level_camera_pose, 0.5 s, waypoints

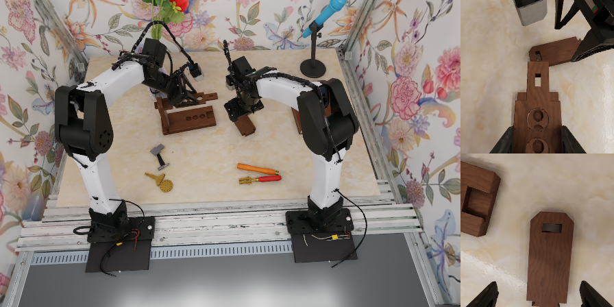R 25 756 571, -19 94 28, 86 3 50, 75. L -133 695 593, 67 73 15, 20 2 -98, 46. Camera 829, -1 88 47, 100 1 0
R506689393481594528586503550075 L467674398567573515520502402046

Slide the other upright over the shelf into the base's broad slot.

R509693393487597521589501546076 L467673398567573514519501402036
